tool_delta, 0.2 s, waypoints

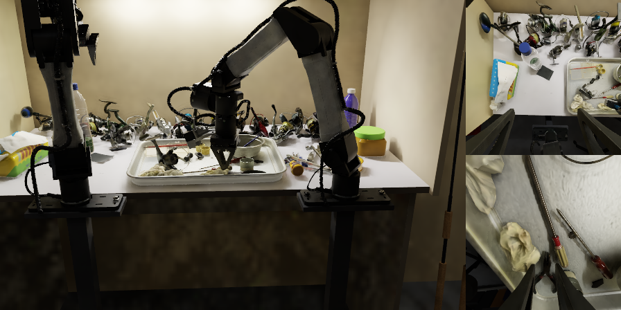R -22 434 1132, -3 100 0, 17 1 99, 29. L -419 164 1193, -1 90 43, 100 -2 8, 94. Camera 470, 0 34 94, 100 0 0

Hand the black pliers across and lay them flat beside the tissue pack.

R489503505499491503499
